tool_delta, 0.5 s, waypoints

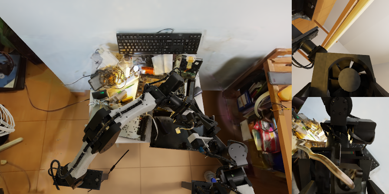R 199 699 192, -60 6 80, 52 -73 44, 66. L 217 737 208, 77 21 -60, 54 -72 44, 74. Camera 926, 2 92 39, 100 -2 0

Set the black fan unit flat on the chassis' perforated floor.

R508512501497502498499 L500500500500500500459
